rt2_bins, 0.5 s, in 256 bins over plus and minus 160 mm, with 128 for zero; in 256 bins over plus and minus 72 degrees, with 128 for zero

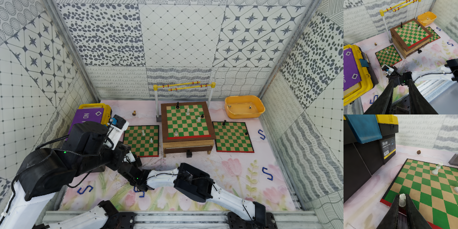R 313 278 29, 87 38 -31, 41 -91 1, 12. L 172 205 372, 62 -35 -70, -50 -87 -1, 27. Camera -99 49 879, 63 -1 -78, 0 -100 1

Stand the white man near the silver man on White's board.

0 128 129 125 128 128 128 163 128 128 128 128 128 128 169
